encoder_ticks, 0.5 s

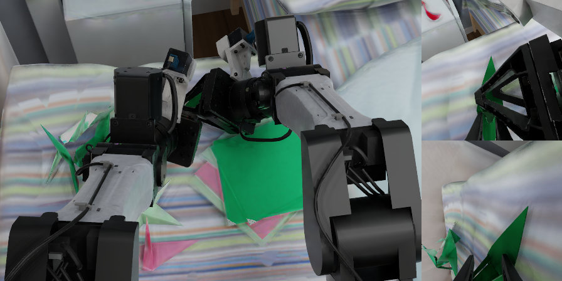R joints -5 138 99 -21 -45 26, 547 -65 26, 40 68 -61, -12 -62 -77, 33. L joints -16 125 79 0 13 12, 522 -43 40, 60 -39 -70, -54 -84 0, 16. Camera 63 13 810, 47 -11 -87, -22 -98 0
1995,3621,3170,1808,1534,2341,33,1870,3470,2948,2047,2190,2185,16

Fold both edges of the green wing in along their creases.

1996,3621,3161,1792,1537,2338,33,1879,3449,2882,2067,2195,2193,15
